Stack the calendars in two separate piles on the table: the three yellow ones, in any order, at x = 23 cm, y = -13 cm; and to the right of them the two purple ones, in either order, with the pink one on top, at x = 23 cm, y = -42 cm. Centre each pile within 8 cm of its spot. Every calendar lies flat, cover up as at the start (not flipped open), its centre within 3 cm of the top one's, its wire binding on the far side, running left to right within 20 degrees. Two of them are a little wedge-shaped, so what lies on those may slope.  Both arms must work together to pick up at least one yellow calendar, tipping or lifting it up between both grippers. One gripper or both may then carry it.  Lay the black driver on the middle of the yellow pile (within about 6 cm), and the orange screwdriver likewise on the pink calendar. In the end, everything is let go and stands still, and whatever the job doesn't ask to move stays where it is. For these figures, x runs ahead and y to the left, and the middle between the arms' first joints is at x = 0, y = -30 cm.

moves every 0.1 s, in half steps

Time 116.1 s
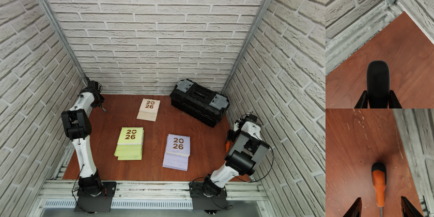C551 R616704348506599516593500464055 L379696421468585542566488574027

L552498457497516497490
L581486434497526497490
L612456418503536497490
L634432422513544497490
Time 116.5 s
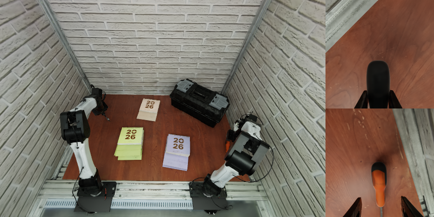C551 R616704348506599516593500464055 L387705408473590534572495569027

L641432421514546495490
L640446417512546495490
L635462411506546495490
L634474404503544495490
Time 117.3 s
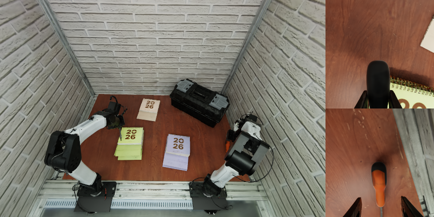C551 R616704348506599516593500464055 L430698376496590543595491528027

L622494393496540493490
L609508394492536494490
L570524420492520494490
L539532447495508494490
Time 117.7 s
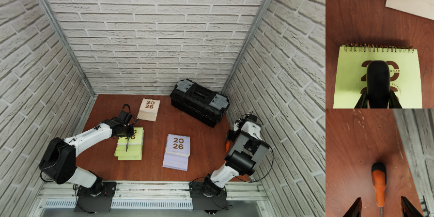C551 R616704348506599516593500464055 L449701360507592539599491505027

L514524474
L508512491503496495490
L508498501505496493506
L509496498503496495500
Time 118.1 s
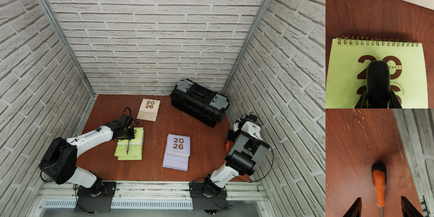C551 R616704348506599516593500464055 L450704358507592539599490506027

L506496495502498496514
L505496493500498497514
L503498492500498497510
L504500489
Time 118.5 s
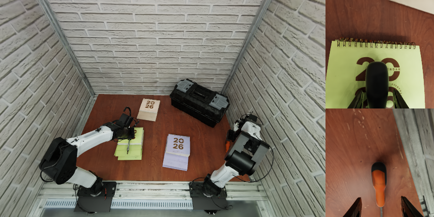C551 R616704348506599516593500464055 L450704359508591540599488506039

L501500489
L501498492
L499494496500500500506
L499492496500500500506
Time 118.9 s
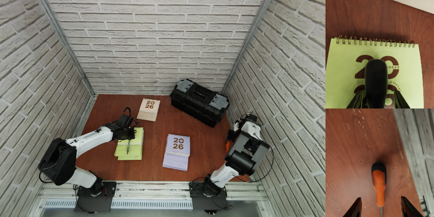C551 R616704348506599516593500464055 L451704358509591541599488507043

L496468498498502501511
L493444504498500501508
L498418528508518512500
L508402554519536518500
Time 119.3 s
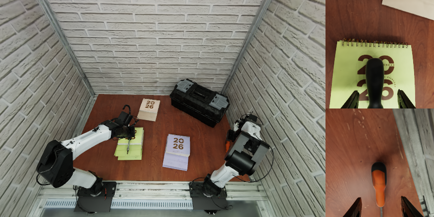C551 R616704348506599516593500464055 L451696360509590542599488503052

L514428570529558533500
L515462577537574545500
L520494586540584555493
L530504598546588558493
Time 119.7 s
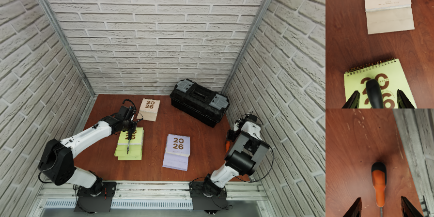C551 R616704348506599516593500464055 L455690369511584553595507470048

L535506607552592556492
L540504609556594555500
L542508612556594555495
L549510614556596555500
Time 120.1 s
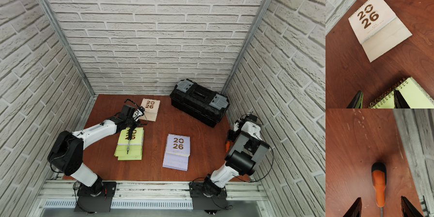C551 R616704348506599516593500464055 L458692381515576564573535441042

L556512616556598552494
L563510618558600551495
L570506625561600548493
L577502630564602545495
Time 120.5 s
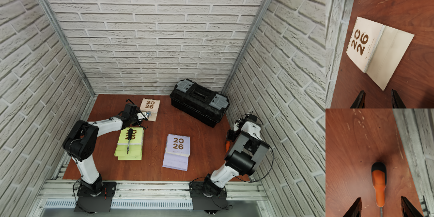C551 R616704348506599516593500464055 L465701397529568568523564427033

L572510615556584533500
L564524598545566524500
L551524567530542513500
L539518548521528506500
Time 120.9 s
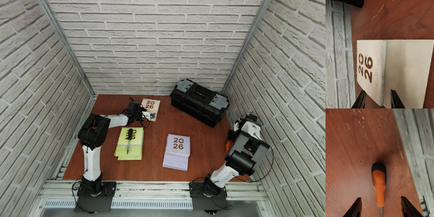C551 R616704348506599516593500464055 L472707409540561568495576435032

L525502531516516500500
L518490527513512497500
L514490522510510496500
L514494519507508496500
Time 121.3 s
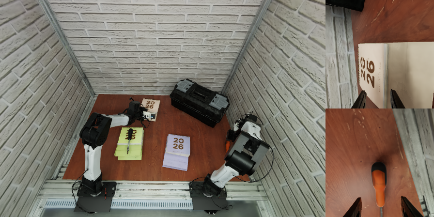C551 R616704348506599516593500464055 L474707411542559569491578438032

L511496519506506498500
L510498518506506498500
L508500515506504498500
L504502507
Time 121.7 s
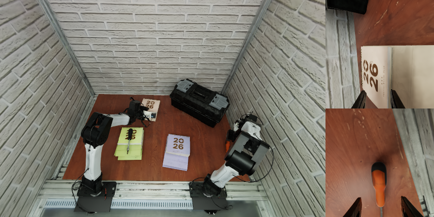C551 R616704348506599516593500464055 L475707412544557569491579440032

L501502504
hold
hold
hold
